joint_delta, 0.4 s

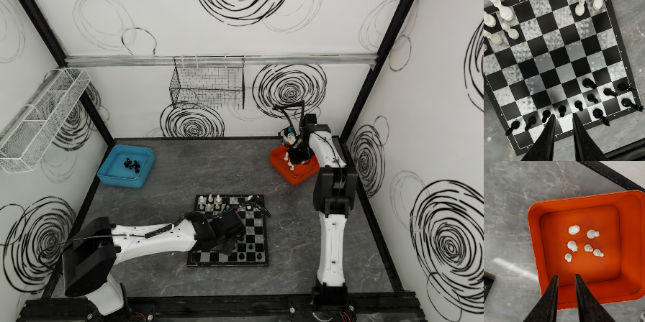R joints -2 138 127 -61 -8 -28, 539 -298 87, 30 14 -94, 45 -89 2, 23. L joints -63 98 63 -37 -13 -41, 199 -5 70, 34 -15 -93, -36 -93 2, 24. Camera -135 -55 896, 64 -2 -77, -2 -100 0

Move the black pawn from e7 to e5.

R492540540496476473501 L498505514467501492499
